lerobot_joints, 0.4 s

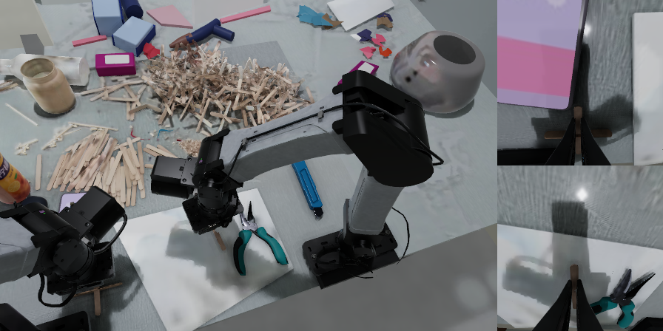R joints 64 102 59 -46 0 55, 133 -45 22, 1 0 -100, 14 -99 0, 9. L joints -51 70 26 -46 0 -49, 93 196 13, 0 1 -100, -4 -100 -1, 8. Camera -119 37 703, 46 -25 -85, -32 -94 11
{"right_j1.pos": 63.6, "right_j2.pos": 102.0, "right_j3.pos": 58.7, "right_j4.pos": -46.3, "right_j5.pos": 0.4, "right_j6.pos": 55.4, "right_grip.pos": 9, "left_j1.pos": -51.0, "left_j2.pos": 70.1, "left_j3.pos": 25.7, "left_j4.pos": -46.0, "left_j5.pos": 0.1, "left_j6.pos": -48.7, "left_grip.pos": 9}

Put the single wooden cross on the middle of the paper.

{"right_j1.pos": 63.9, "right_j2.pos": 102.3, "right_j3.pos": 58.5, "right_j4.pos": -46.5, "right_j5.pos": 0.0, "right_j6.pos": 55.7, "right_grip.pos": 31, "left_j1.pos": -51.1, "left_j2.pos": 70.8, "left_j3.pos": 25.1, "left_j4.pos": -45.1, "left_j5.pos": 0.3, "left_j6.pos": -48.7, "left_grip.pos": 0}
